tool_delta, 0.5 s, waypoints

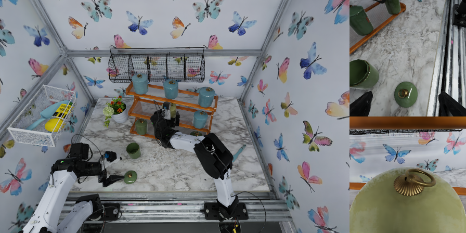R -30 679 585, 19 20 96, 98 0 -19, 89. L -254 720 277, 76 59 26, 32 -1 -95, 88. Camera 872, 0 78 63, 100 0 0

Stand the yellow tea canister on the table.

R496501500501499499459 L500501500500499500501
